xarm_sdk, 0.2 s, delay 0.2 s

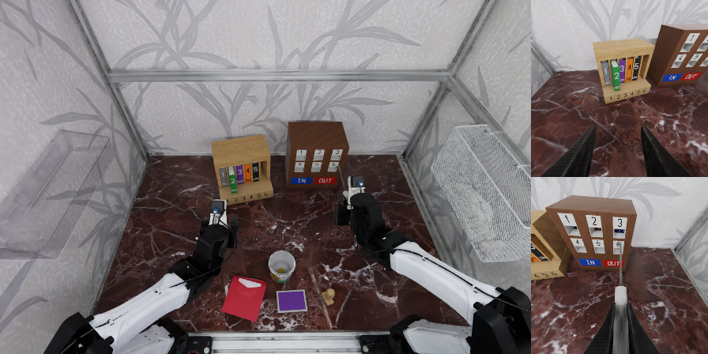R 371 -200 187, 90 -2 -44, 1 -100 6, 16. L 318 178 172, 94 -8 -35, -8 -100 0, 57. Camera -119 59 889, 64 0 -77, -1 -100 0
right.set_servo_cartesian([371.2, -200.3, 186.9, 172.2, -63.4, 7.5])
right.set_gripper_position(141)
left.set_servo_cartesian([317.6, 177.8, 171.7, -179.3, -69.8, -5.3])
left.set_gripper_position(513)

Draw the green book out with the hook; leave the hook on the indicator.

right.set_servo_cartesian([385.5, -199.6, 186.9, 172.1, -63.5, 7.8])
right.set_gripper_position(3)
left.set_servo_cartesian([317.4, 178.0, 171.5, -179.5, -69.8, -5.2])
left.set_gripper_position(516)
